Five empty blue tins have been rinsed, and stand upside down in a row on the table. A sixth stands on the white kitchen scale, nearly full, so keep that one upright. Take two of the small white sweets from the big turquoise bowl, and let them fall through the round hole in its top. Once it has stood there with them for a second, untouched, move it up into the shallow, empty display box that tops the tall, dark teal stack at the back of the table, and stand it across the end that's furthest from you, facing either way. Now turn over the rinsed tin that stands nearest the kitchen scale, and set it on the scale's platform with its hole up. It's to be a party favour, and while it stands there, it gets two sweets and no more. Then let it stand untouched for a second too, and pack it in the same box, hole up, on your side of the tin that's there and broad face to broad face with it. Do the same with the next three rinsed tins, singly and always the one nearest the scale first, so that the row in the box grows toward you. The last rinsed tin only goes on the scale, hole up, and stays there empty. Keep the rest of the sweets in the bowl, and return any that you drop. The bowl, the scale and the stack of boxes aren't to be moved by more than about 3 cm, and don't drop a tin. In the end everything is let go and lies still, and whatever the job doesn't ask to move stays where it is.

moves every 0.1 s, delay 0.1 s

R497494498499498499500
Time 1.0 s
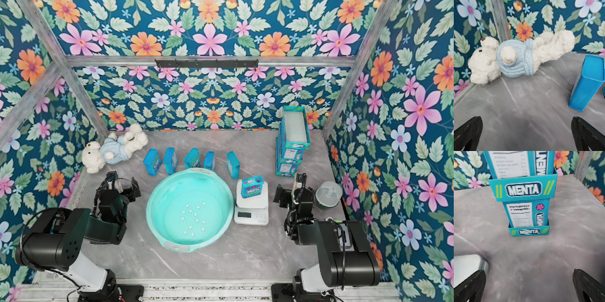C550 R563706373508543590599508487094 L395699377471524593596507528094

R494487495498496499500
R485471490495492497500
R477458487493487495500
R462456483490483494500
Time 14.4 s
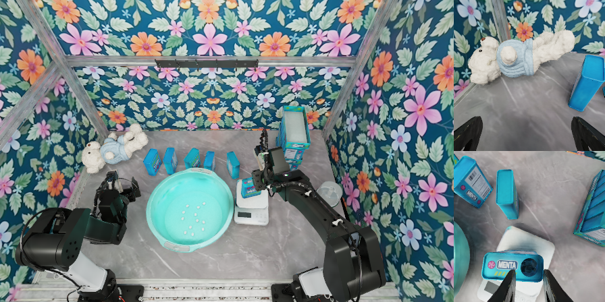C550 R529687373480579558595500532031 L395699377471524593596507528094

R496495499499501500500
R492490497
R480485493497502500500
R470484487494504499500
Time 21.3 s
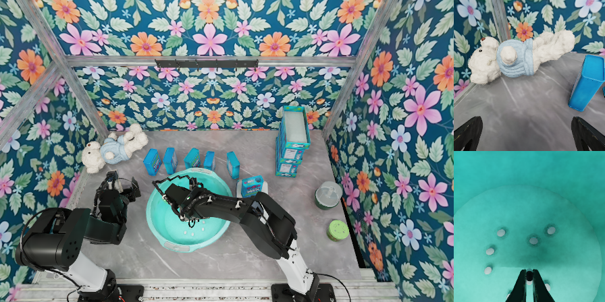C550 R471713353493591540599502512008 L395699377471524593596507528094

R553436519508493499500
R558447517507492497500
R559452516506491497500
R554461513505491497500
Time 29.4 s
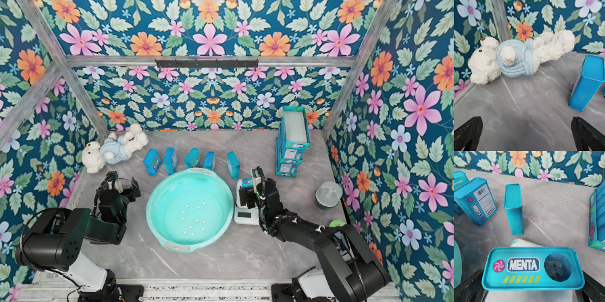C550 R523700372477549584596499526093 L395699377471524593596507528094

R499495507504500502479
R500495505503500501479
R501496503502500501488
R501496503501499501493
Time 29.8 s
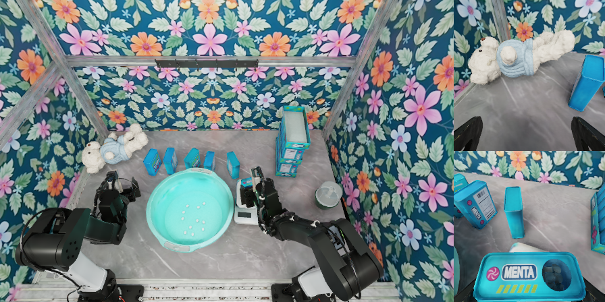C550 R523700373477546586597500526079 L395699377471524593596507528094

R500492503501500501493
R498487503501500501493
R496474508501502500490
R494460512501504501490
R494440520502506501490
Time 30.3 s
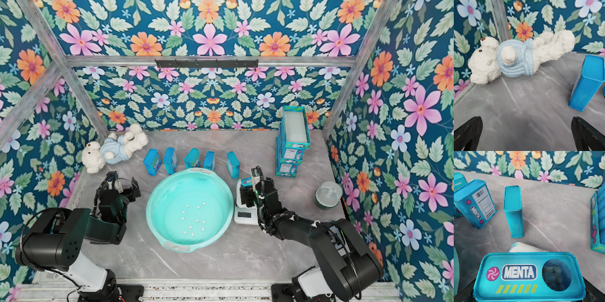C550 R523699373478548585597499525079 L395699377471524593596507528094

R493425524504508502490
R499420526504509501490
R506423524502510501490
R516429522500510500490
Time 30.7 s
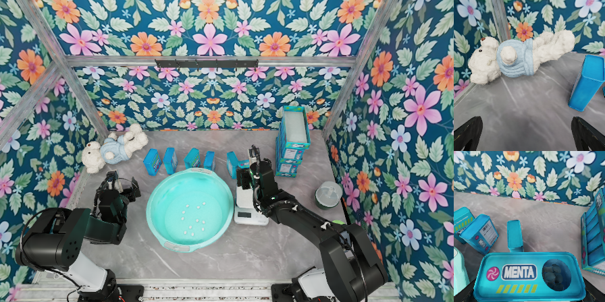C550 R520679382483545588598500519079 L395699377471524593596507528094

R523432521499510499504
R534438522498510499490
R539444523497510498493
R545454523497509498493
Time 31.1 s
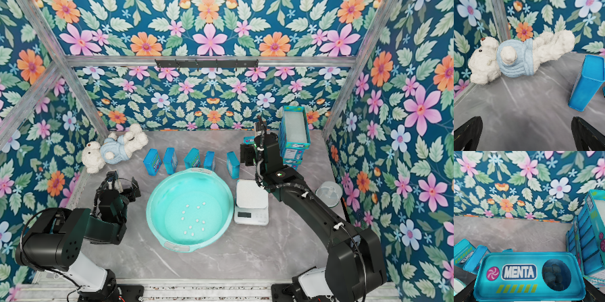C550 R526657391491543590600501510079 L395699377471524593596507528094

R547459522497507498493
R545469519497505499490
R541475517498503499490
R535479515499501499490
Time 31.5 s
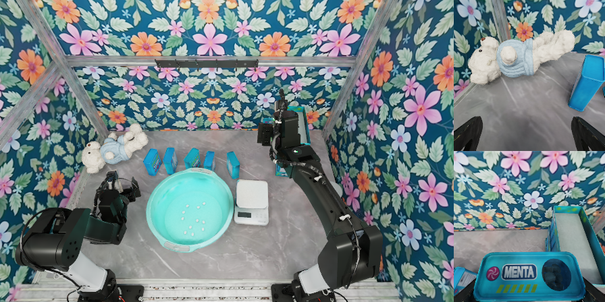C550 R542646399502545589600501497079 L395699377471524593596507528094

R534483516500500499490
R535484517501501499490
R534484517503501499504
R523483512503500499490
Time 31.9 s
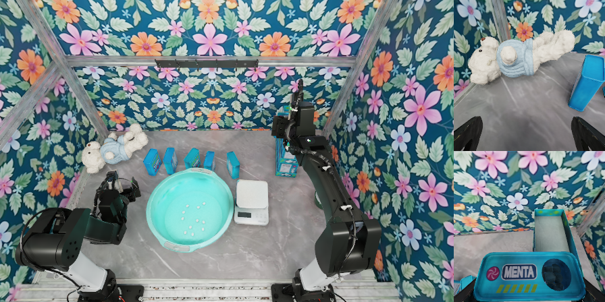C550 R555646405507548587600501492079 L395699377471524593596507528094

R518483510504499499493
R514481510505498499493
R515481510505498499493
R516481510505499499490
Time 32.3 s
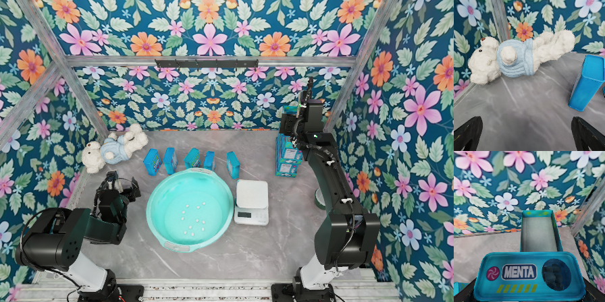C550 R562647408509550586599500489079 L395699377471524593596507528094

R513481509506499499490
R509479508506499499490
R507479508506498499490
R508478509507498499490
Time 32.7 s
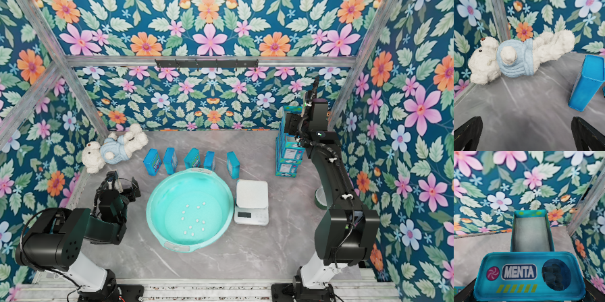C550 R566649409510551586599500488079 L395699377471524593596507528094

R509478508507499499490
R509478508507499498490
R506476508507499498504
R504475507508498498490
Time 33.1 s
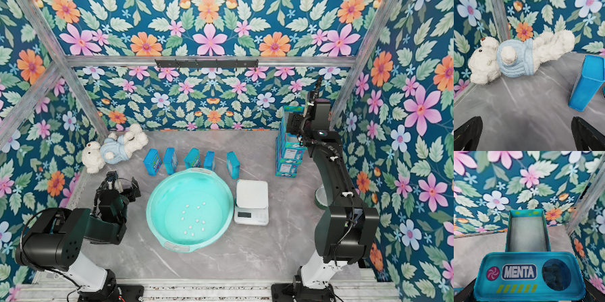C550 R568650410511552585599500487079 L395699377471524593596507528094

R503473506508498499493
R502473505508498499493
R502474505508498499493
R502474505508498499490
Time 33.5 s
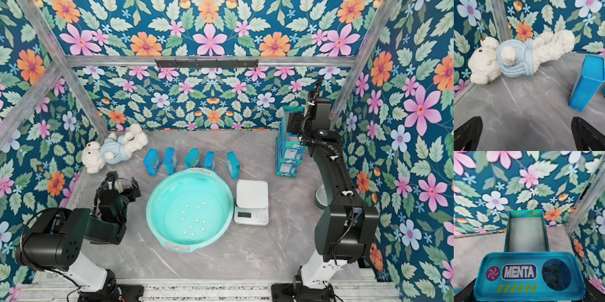C550 R569650411511551585599500488079 L395699377471524593596507528094

R502477504507499499490
R501483503505499499490
R499491501
R499497499
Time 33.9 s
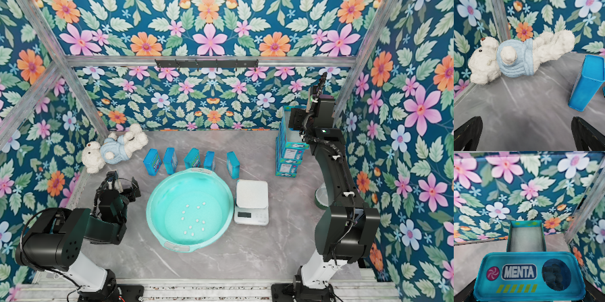C550 R569644412510546588599500489079 L395699377471524593596507528094

hold
hold
R500500499500500500504
R500500499500500500490
R500499499500499500493
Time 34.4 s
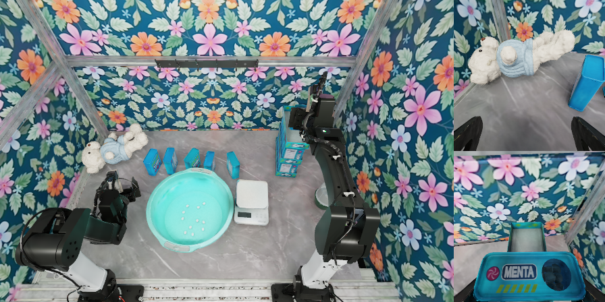C550 R569644412510545589599500489079 L395699377471524593596507528094

R501499499500499500493
R501499499500499500493
R501499499
R501498499
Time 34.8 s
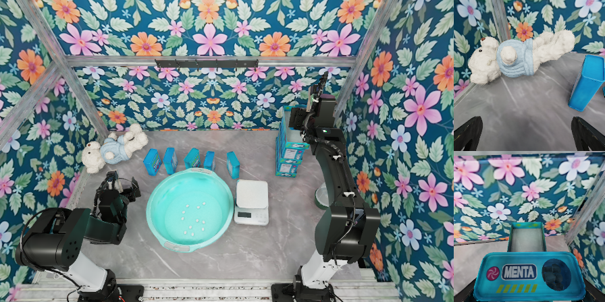C550 R569644412509545589599500490079 L395699377471524593596507528094

hold
hold
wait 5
R500499505
R501500512
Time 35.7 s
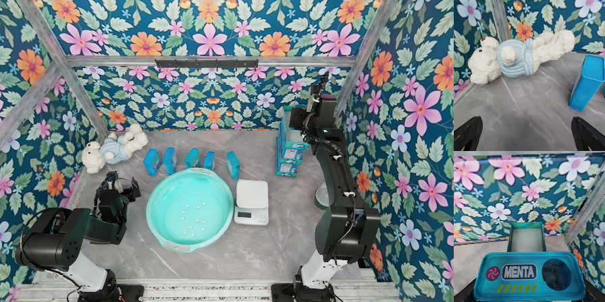C550 R569643412509545589600500490079 L395699377471524593596507528094

R501502526
R502511540
R502522535495500500490
R502529535493500500490
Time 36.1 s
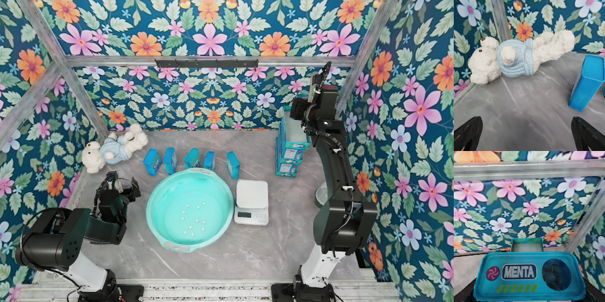C550 R570637420509540591600500490079 L395699377471524593596507528094

R501528536493500501490
R501518533495500500490
R501521534496500500490
R500528533494500501490
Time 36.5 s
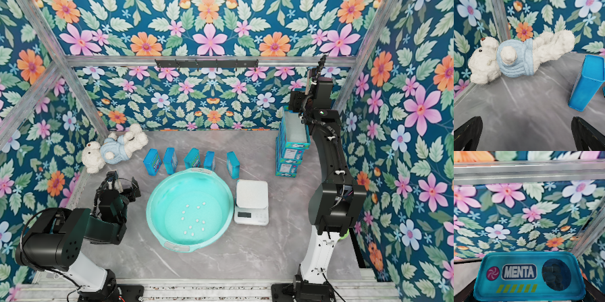C550 R571639431509541591600500490079 L395699377471524593596507528094

R500528526494500501504
R500536523493500501500
R499541517493500501490
R499535515494500501490
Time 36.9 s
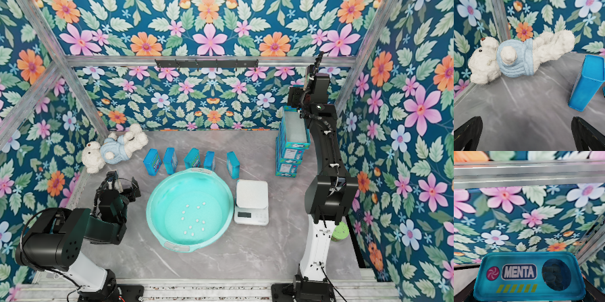C550 R571642438509541591600500490079 L395699377471524593596507528094

R499535514495500501490
R498531513497500500490
R498529513
R498527512
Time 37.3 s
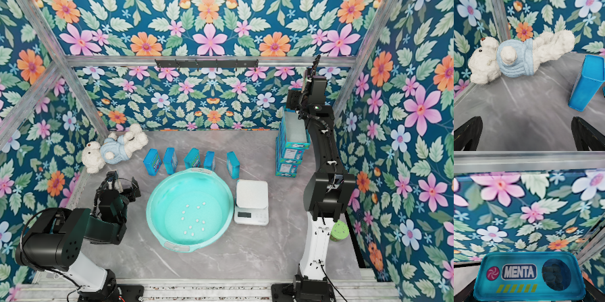C550 R572646440509543590600500490079 L395699377471524593596507528094

R498531512497500500490
R498536511496500501490
R498539511495500501504
R498540511495500501490
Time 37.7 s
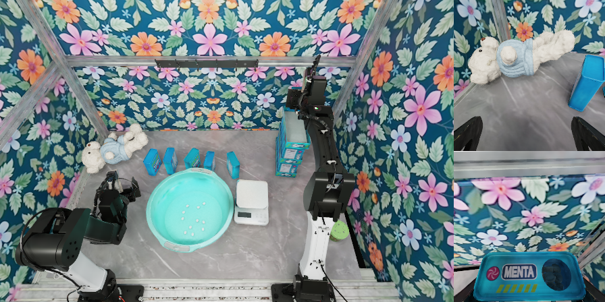C550 R572646442509542591600500490079 L395699377471524593596507528094

R498536511496500501493
R498534510496500500493
R498532510496500500493
R498531509496500501490
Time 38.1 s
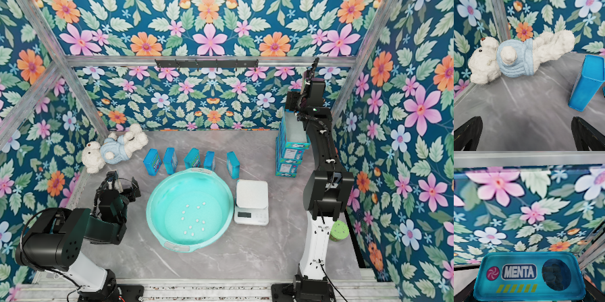C550 R572649443509542590600500490079 L395699377471524593596507528094

R498530508496500501490
R497530507496500501490
R497530507496500501490
R498530507495500501490
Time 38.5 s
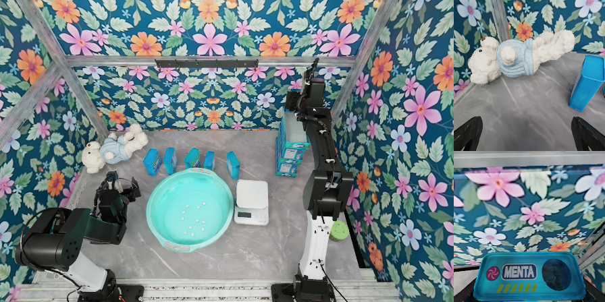C550 R572649443509541591600500490079 L395699377471524593596507528094

R498529505495500501490
R497529503494500501504
R497528501493500501490
R498528499492500501493
